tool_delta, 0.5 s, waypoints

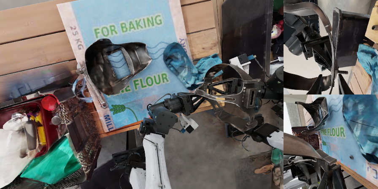R 314 462 -58, -85 52 3, 52 85 2, 10. L 266 453 -94, 95 3 30, -2 100 -3, 28. Camera 623, 10 98 -18, 99 -10 0

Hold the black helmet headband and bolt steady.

R504499497500502507490 L497499496501496505502
